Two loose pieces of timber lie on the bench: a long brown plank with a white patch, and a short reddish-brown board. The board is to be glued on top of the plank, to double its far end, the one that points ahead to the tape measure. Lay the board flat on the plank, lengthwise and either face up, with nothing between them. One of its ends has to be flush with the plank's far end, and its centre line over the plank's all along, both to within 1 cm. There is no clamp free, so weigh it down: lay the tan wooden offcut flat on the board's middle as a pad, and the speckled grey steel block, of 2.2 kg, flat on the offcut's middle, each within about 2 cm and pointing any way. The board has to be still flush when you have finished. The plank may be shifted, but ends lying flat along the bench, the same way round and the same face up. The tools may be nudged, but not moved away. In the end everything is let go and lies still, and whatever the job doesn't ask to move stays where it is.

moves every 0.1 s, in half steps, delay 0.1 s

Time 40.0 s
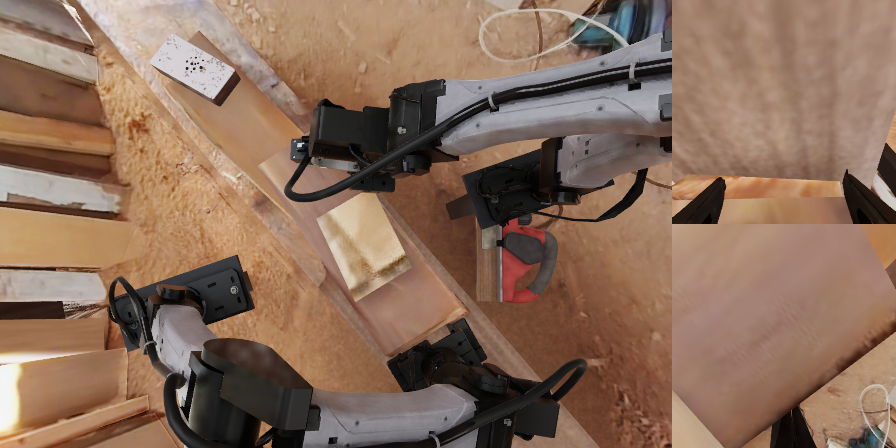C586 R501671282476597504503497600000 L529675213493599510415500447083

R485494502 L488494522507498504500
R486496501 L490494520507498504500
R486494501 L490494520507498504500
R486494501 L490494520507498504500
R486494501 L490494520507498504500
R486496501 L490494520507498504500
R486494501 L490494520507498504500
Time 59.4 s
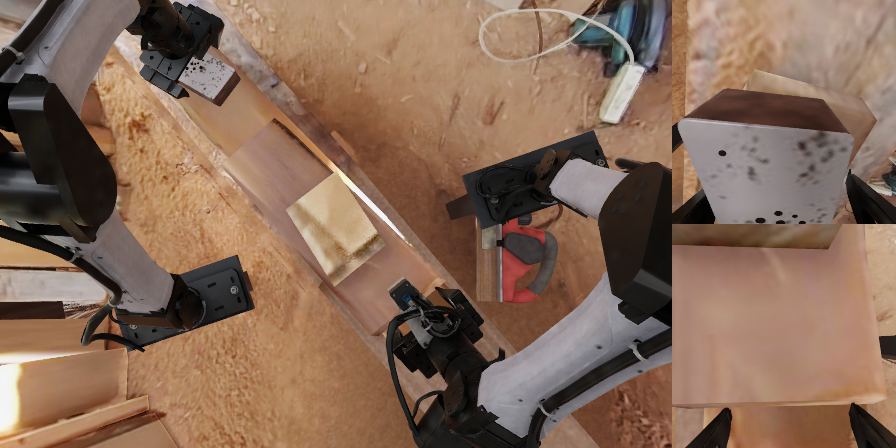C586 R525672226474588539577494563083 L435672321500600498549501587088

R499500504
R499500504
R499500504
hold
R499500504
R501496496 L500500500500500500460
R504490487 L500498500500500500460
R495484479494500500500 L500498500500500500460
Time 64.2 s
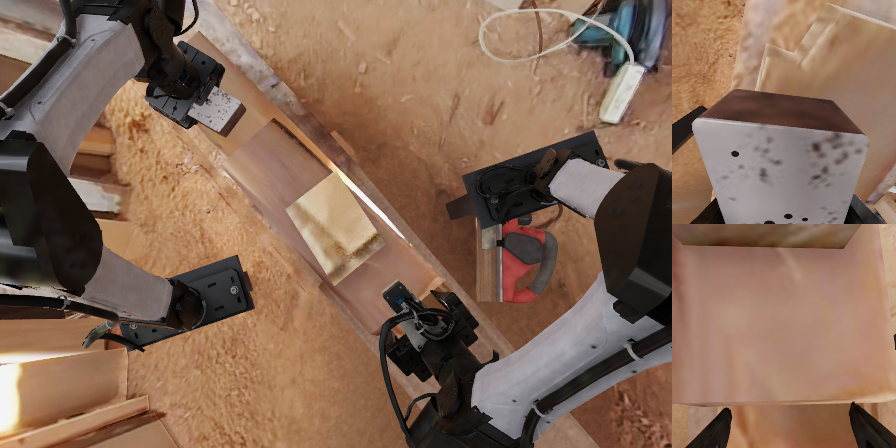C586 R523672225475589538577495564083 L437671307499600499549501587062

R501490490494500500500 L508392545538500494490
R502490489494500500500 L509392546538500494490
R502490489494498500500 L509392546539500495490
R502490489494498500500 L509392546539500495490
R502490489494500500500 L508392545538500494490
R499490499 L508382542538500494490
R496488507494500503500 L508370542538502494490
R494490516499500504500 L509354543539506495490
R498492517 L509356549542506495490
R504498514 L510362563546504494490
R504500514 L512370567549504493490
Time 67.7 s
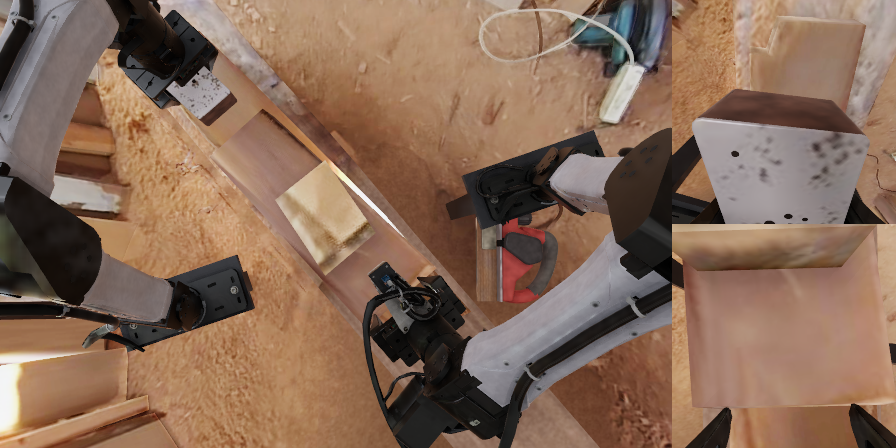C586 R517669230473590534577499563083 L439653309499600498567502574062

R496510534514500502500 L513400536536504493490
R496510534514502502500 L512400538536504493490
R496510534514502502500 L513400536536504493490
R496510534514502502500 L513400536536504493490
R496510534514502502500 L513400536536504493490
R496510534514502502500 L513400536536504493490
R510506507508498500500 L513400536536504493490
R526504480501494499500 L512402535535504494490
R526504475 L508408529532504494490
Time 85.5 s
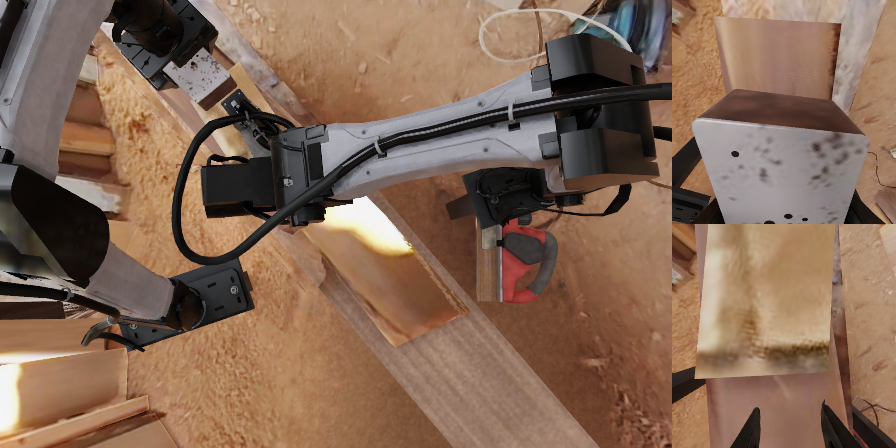C586 R474654283474588539579496562041 L441648313499600498569502572062

R585458493497482497500 L505502491
R592476500497470492500 L512502484
R588486501495468490500 L515502478
R585484507494464492500 L526492475
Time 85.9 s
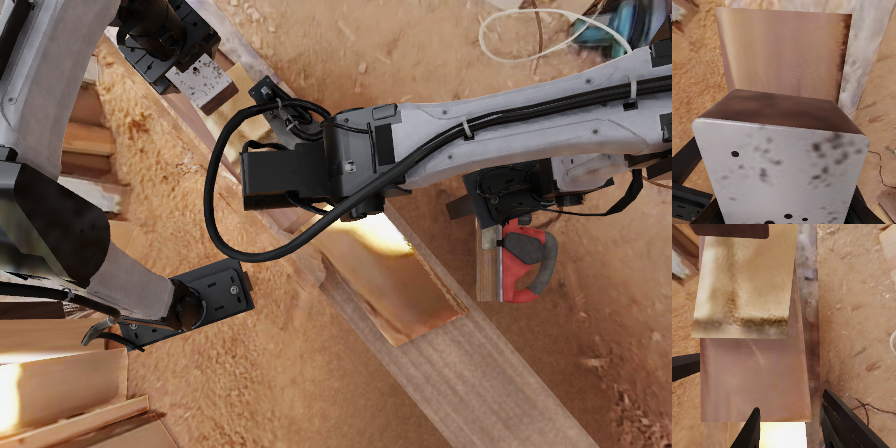C586 R484648283472589536574496567041 L441650311498600495569504572062

R593490514494462489500 L533484473508500497490
R581496509495466490500 L530476476511498497490
R582496507495462490500 L537470469513498495490
R591500510494458489500 L541466464515496495490
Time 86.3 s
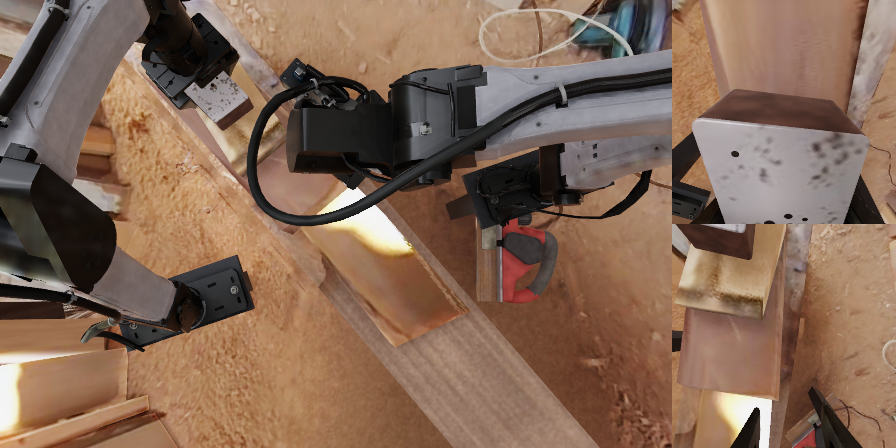C586 R496644287468590529562497578041 L446654306497600492570507571062

R582504507495462487500 L537466469515498495490
R577500502494462489500 L530472473513498495490
R572506498494462489500 L517478481511496494490
R572510498494466489500 L511482485510496495490
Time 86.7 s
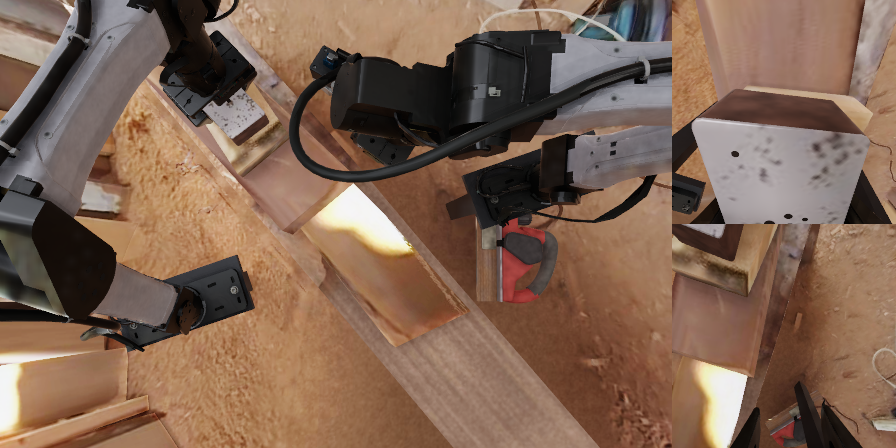C586 R507642292468592523550496587041 L452654301498600493570506571062

R562508494494468492500 L509480490511496497490
R552510490493472493500 L511478491511498497490
R546512491493476493500 L511476494513498495490
R540512488493480493500 L507474495513498495490
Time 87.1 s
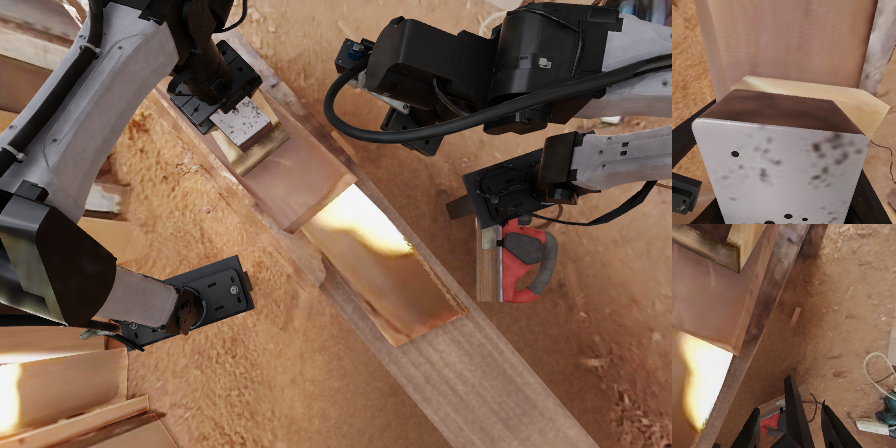C586 R514640294467593519540496592041 L453656299497600493570507572062

R539514487493482493500 L504474496510498495490
R536514487493484493500 L504474496510500495490
R532514486494486495500 L506474497510500495490
R530514484494486495500 L506474497510500495490
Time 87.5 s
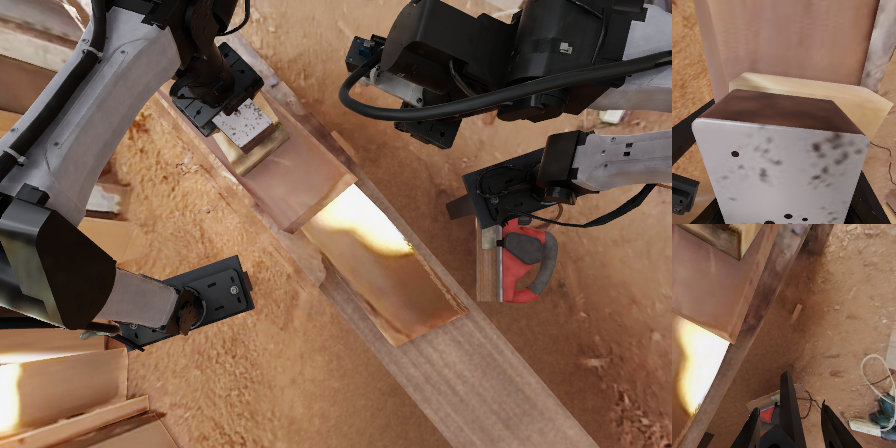C586 R516640295467593516535496594041 L454656299497600493569507572062

R533514484494488495500 L504472498510500495490
R532516486494490495500 L503472500513500495490
R525516485494492495500 L503472500513500495490
R522516485494494495500 L501472499510500495490
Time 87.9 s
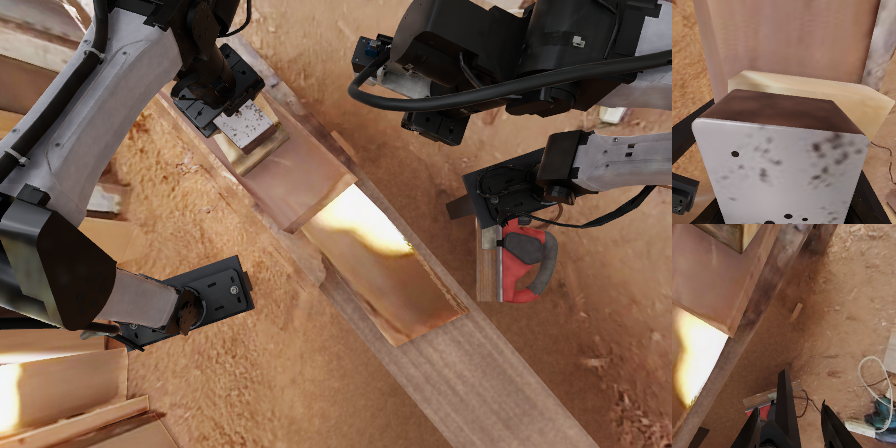C586 R518640295467593515531496595041 L454657299498600494569506572062

R520516483494494495500 L503472500510500495490
R520516483494496495500 L503472503510500495490
R520516483493496496500 L503472503513500495490
R520516483493496496500 L503472503513500495490
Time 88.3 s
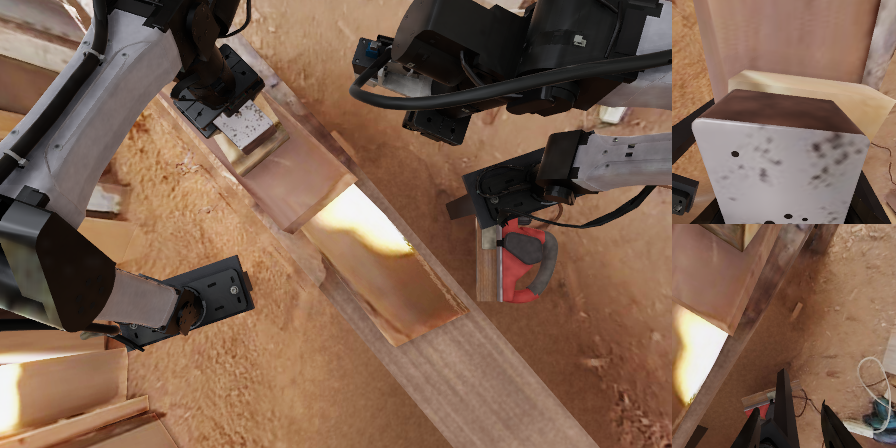C586 R518640295467593514531496595041 L454657298498600494569506572062

R519516485493496496500 L503472500510500495490
R520516483496496496500 L503472500510500495490
R519516482496498496500 L501472501510500495490
R519516482496498496500 L503472503511500494490
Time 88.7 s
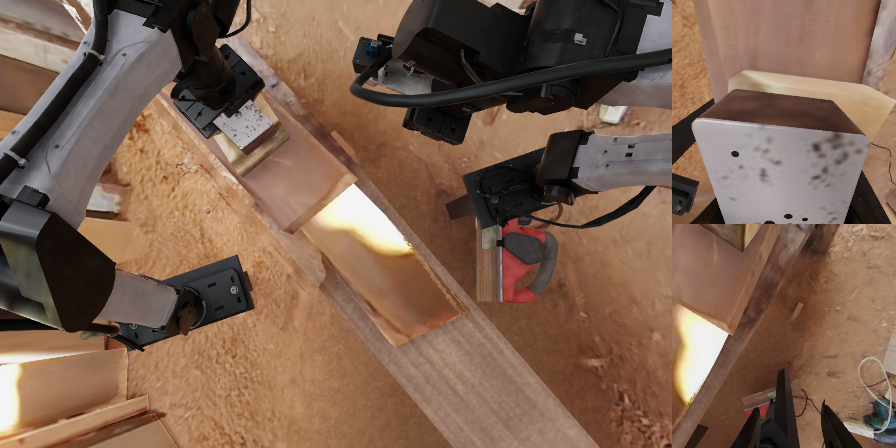C586 R518640295467593514530496595041 L454657298498600494569506572062

R519516485496498496500 L503472503513500495490
R519516485496498496500 L503472503510500495490
R519516485494498495500 L503472500510500495490
R519516485496498496500 L503472503510500495490
R519516485496498496500 L503472503511500494490
R519516485496498496500 L503472503511500494490
R519516485496498496500 L503472503510500495490
R519516485496498496500 L503472500510500495490
R519516485496498496500 L503472503513500495490
R515512487496498496500 L503472503513500495490
R509506490 L501472501510500495490
R504504493 L503472500510500495490
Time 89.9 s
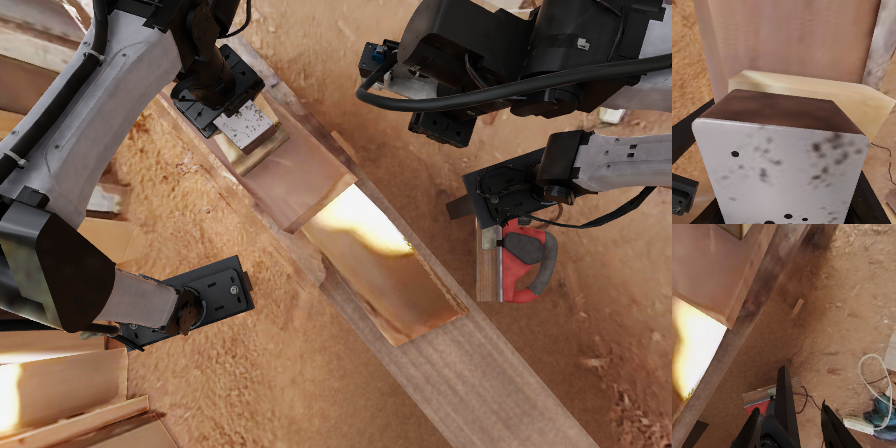C586 R521641294469594513530497595041 L454657298498600494569506572062

R501504493 L503472503510500495490
R501504493 L503472503510500495490
R503504494 L503472503511500494490
R503504494 L504476504514500494490
R503504494 L506480505517500494490
R503502494 L506486503515500492490
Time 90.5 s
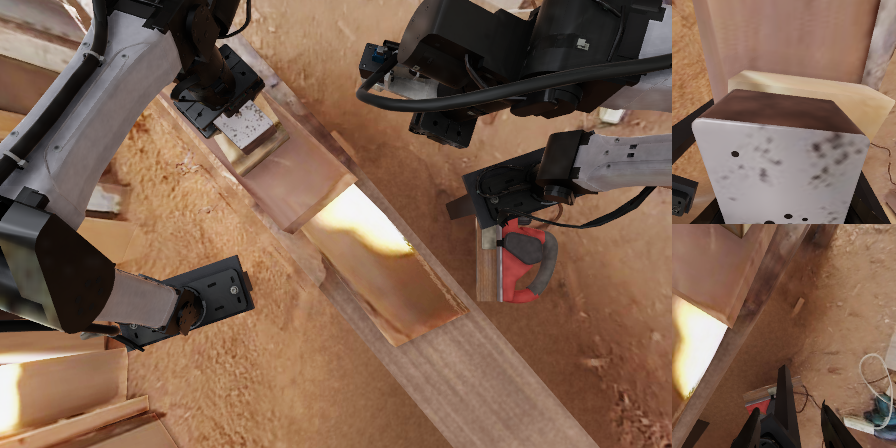C586 R521641294469594513530497595041 L454657299498600495569505572062

R501502493 L504492498511502494490
R503502494 L503496494507502495490
R501502496 L501500490503502497490
R501502496 L501502490
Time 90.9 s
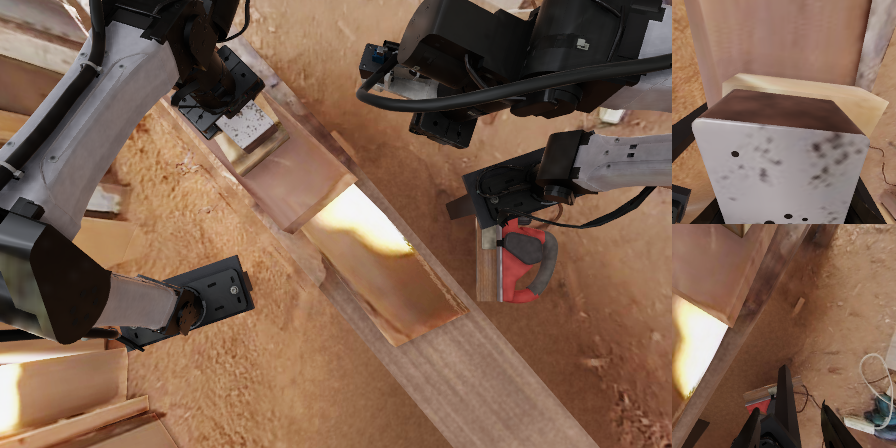C586 R521641294469594513530497595041 L454657299499600499569502572062

R501502496 L499508486499502499490
R501502496 L499512483496500499490
R501502496 L499516483493500499490
R501502496 L499514483493500499490
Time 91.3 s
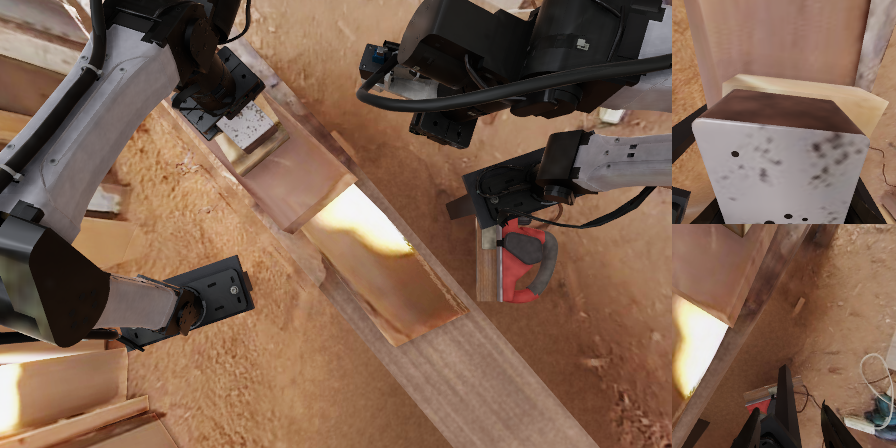C586 R521642294469594512530497595041 L454657299498600499569502572062

R501500496 L499514483494500497490
L499514483494500497490
L499514483493500499490
L499514483493500499490
L499514483493500499490
L499514483494500497490
L499514483494500497490
L499514483493500499531
L499514483493500499531
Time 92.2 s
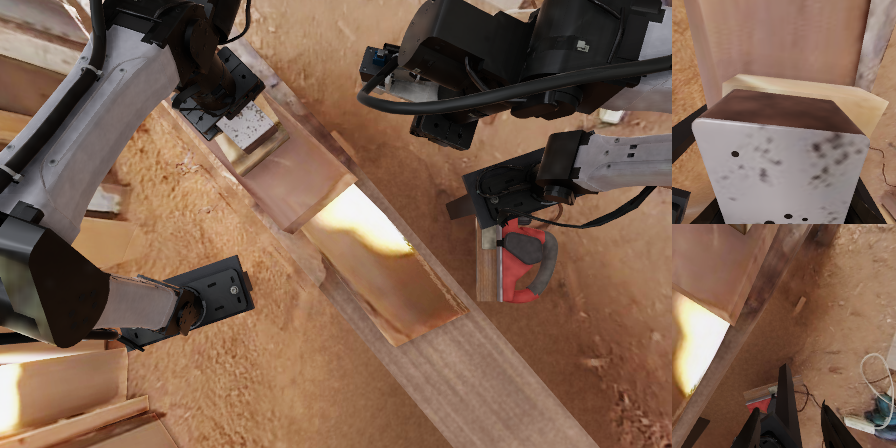C586 R521642293469594512529498596041 L454657299499600500569501572067

L499516483493500499524
L498534482486500501500
L499544480482500502500
L499546480482500502500
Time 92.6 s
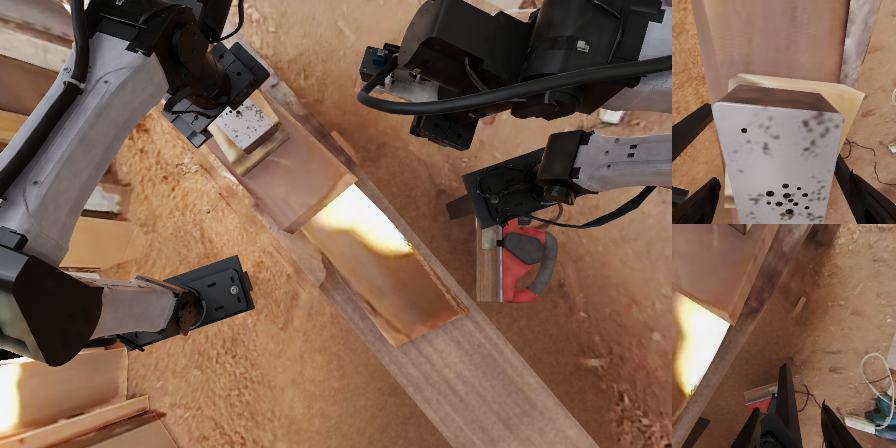C586 R521642293469594512530498595041 L454654299500600505569497572091

L499540486485500502500
L500536492486500504500
L500508494487500505500
L500484497487502505500
L492452490487502505500
L485434484489502503500
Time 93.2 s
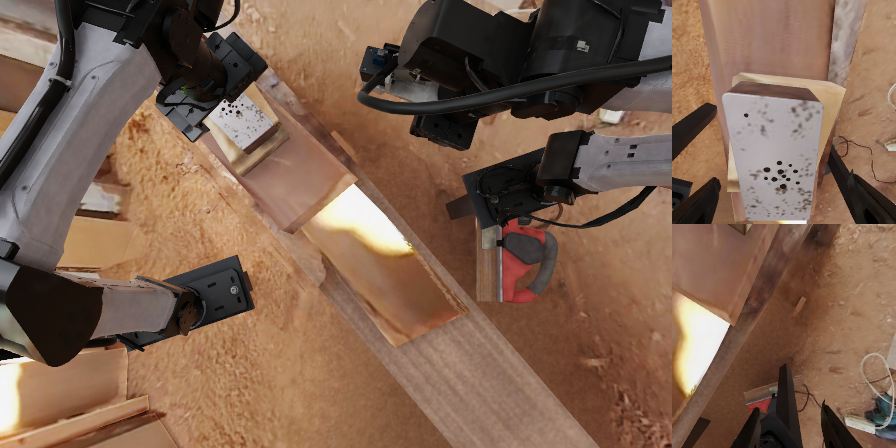C586 R521642293469594512530498595041 L454645300500600505569496572091

L467454468490502505500
L451482458492502503500
L436506445487502505500
L450530457482502505500
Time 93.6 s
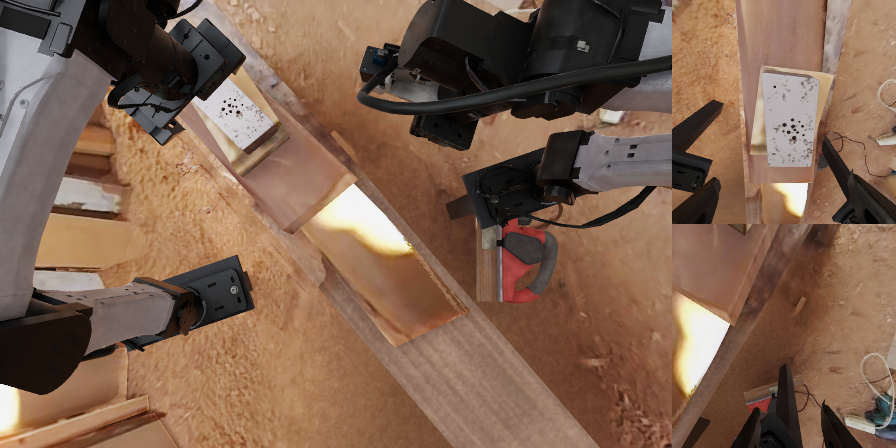C586 R521642293469594512530498595041 L451631296501599510569492572091

L450542451478504507500
L448548447475506507500
L441544441473506506500
L449540449476506505500
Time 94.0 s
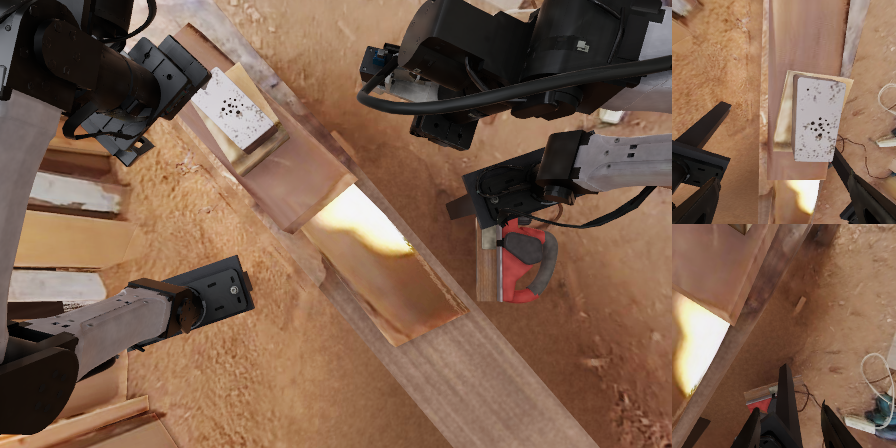C586 R521642293469594512530498595041 L441628287500599510568492573091

L458542457478506504500
L467546462475506504500
L470548465475506504500
L475548471476506503500
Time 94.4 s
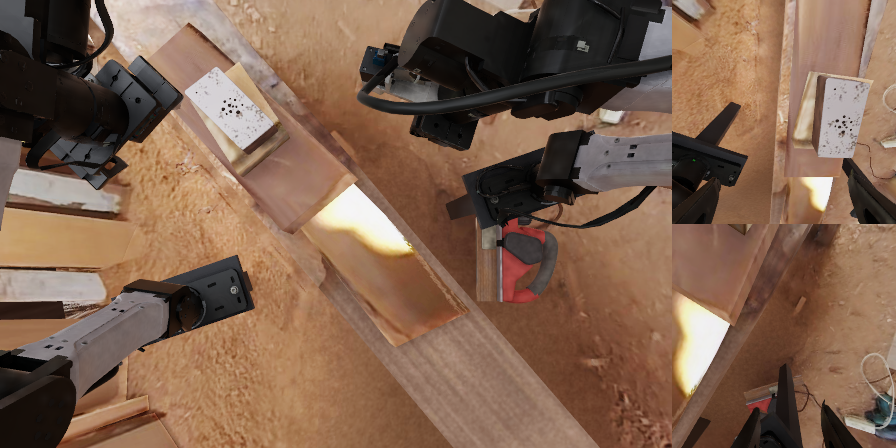C586 R521642293469594512530498595041 L436626283500599511568492573091

L478548474475506501500
L480550477473504503500
L483550477475504501500
L483550477475504501500
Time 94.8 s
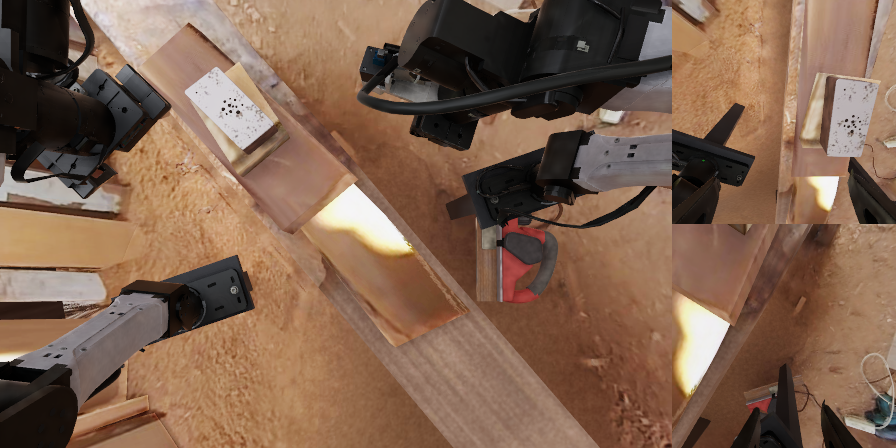C586 R521642293469594512530498595041 L434626281499599511569492572091

L482548475475504501500
L486548479475504501500
L491550483475504501500
L494552486475502501500
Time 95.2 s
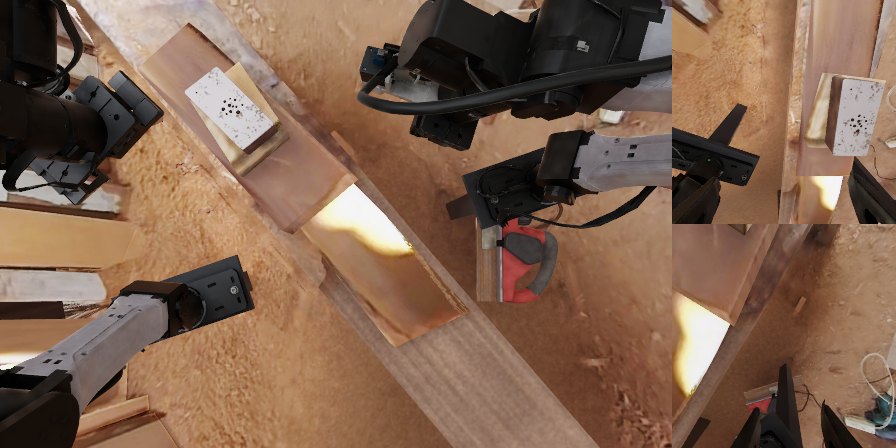C586 R521642293469594512530498595041 L432625279499599512569492572091

L494552486473502500500
L494552489473502500500
L494552489475502501500
L494550489475502501500
L494552489475502501500
L494552489475502501500
L494550489475502501500
L494550489475502501500
L494550489475502501500
L494550489475502501500
L495552490475502501500
L495544493479502500500
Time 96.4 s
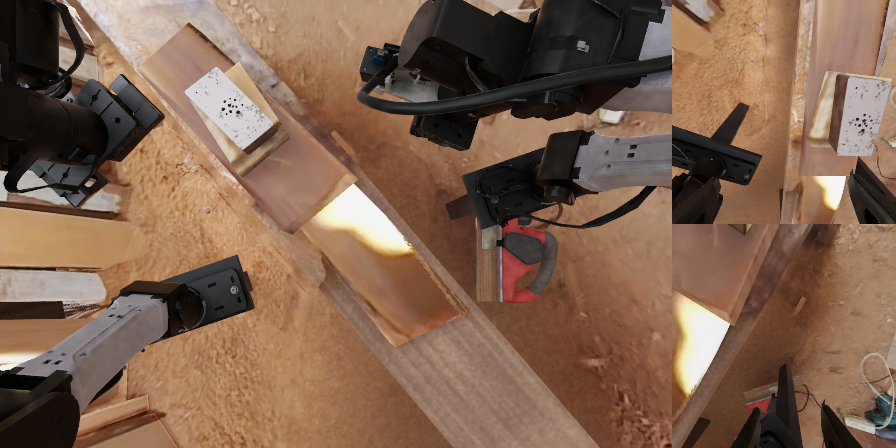C586 R521642293469594512530498595041 L432627278498600507569496572091

L497532497484502499500
L499522499490500499500
L499522499490500499500
L499522499490500499500
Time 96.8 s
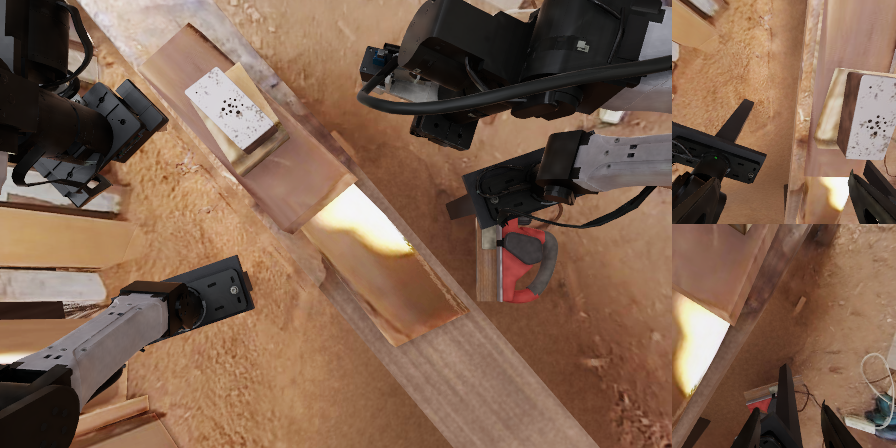C586 R521642293469594512530498595041 L431629277498600505570498572091

L499522499490500499500
L501522499490500499500
L501520499490500499500
L500516500490500499500
L501514501493500499500
L501514501493500499500
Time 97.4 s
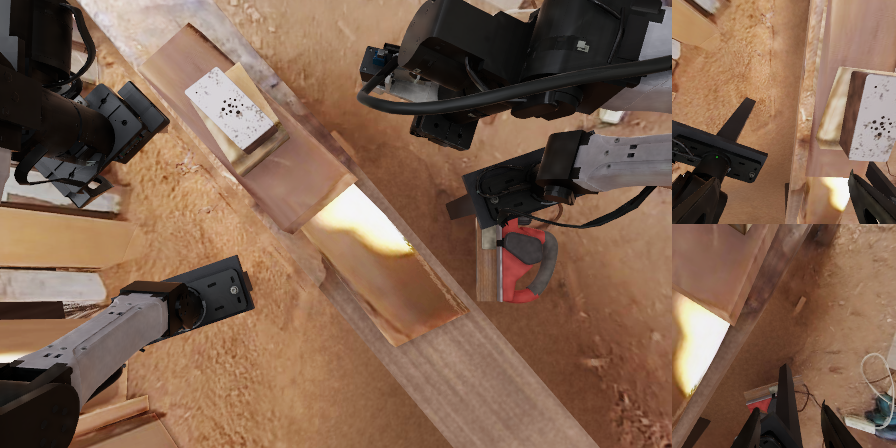C586 R521642293469594512530498595041 L431630277498600503570499572091

L500512500493500499500
L500512500493500499500
L500512500493500499500
L501512501493500499500
L501512501493500499500
L500510500
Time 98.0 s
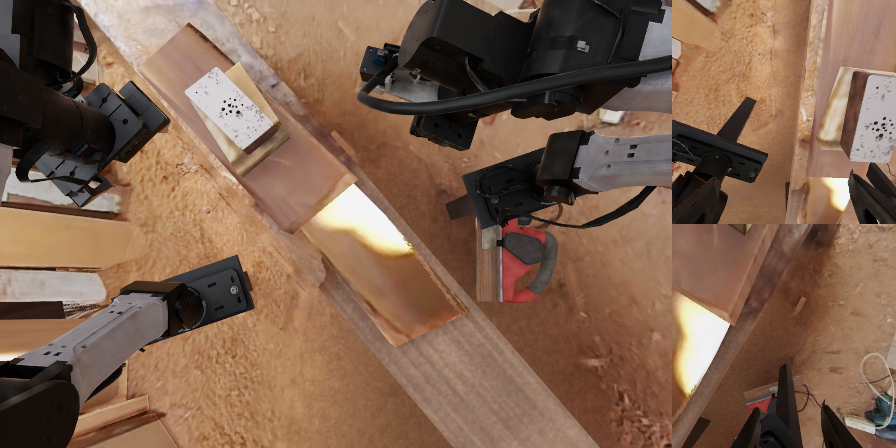C586 R521642293469594512530498595041 L431630277498600502570500572091

L501508499
L501508499
L501508499
L501508499
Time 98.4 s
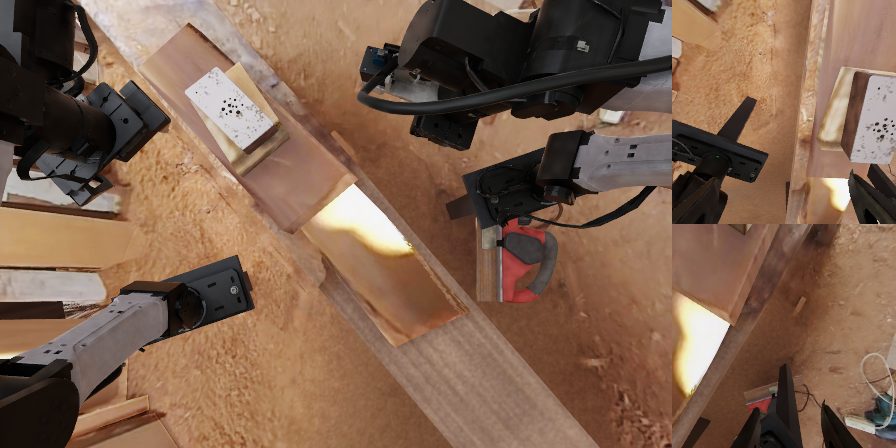C586 R521642293469594512530498595041 L431630277498600502570500572091

L501508499
L501508499
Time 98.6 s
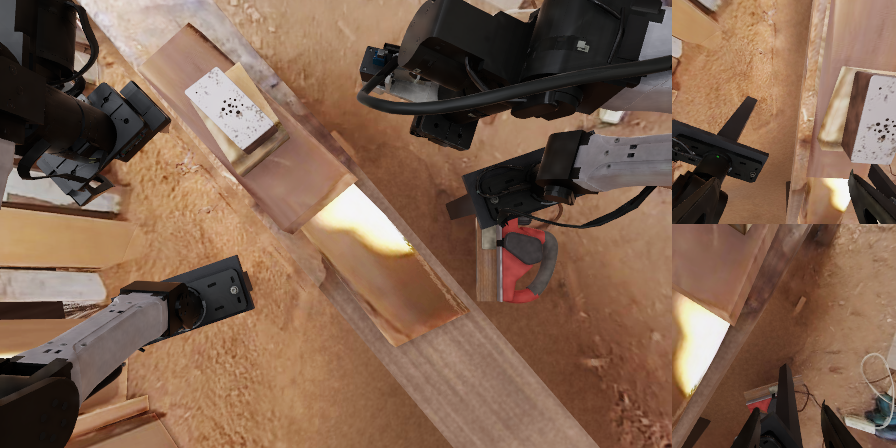C586 R521642293469594512530498595041 L431631277498600502570500572091

done
